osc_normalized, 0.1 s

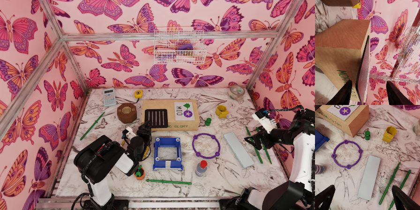R 250 -353 216, 53 36 -77, 55 -84 -1, 93. L 361 118 113, 96 -26 -12, 12 0 99, 54. Camera -128 62 880, 64 1 -77, 0 -100 -1

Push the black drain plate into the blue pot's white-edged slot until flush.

[0.000, 0.000, 0.000, 0.000, 0.000, 0.000, -1.00, -0.001, 0.000, 0.005, -0.003, -0.003, 0.002, -0.05]
